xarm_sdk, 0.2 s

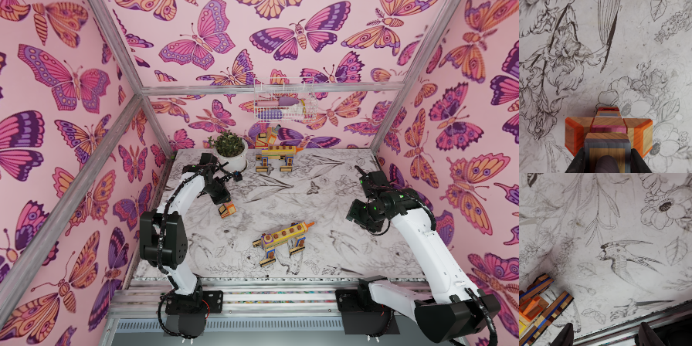R 214 -266 207, 25 5 -97, -48 -86 -17, 48. L 366 205 129, 20 -33 -92, -87 -49 -1, 30. Camera -121 59 908, 62 1 -79, -1 -100 -2
right.set_servo_cartesian([214.3, -266.2, 207.4, -170.0, -11.3, -31.0])
right.set_gripper_position(450)
left.set_servo_cartesian([365.9, 205.3, 128.9, -179.2, -22.5, -60.9])
left.set_gripper_position(283)

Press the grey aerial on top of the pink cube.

right.set_servo_cartesian([214.1, -266.4, 207.3, -170.0, -11.3, -31.0])
right.set_gripper_position(459)
left.set_servo_cartesian([365.5, 205.0, 119.0, -180.7, -21.8, -60.8])
left.set_gripper_position(0)
